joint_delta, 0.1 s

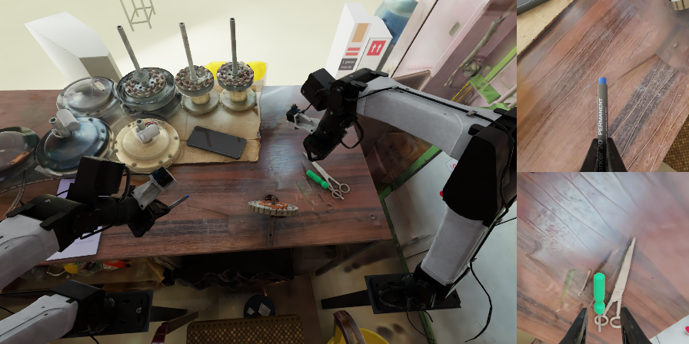R joints 30 114 96 -67 -1 -13, 347 -164 95, 7 6 -100, 68 -73 1, 32. L joints -19 61 30 -31 19 29, 215 234 70, 33 -45 -83, -80 -60 1, 9. Camera -26 36 652, 50 -6 -86, -6 -100 4

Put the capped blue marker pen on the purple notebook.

R503517455497524526499 L660422463465455458491
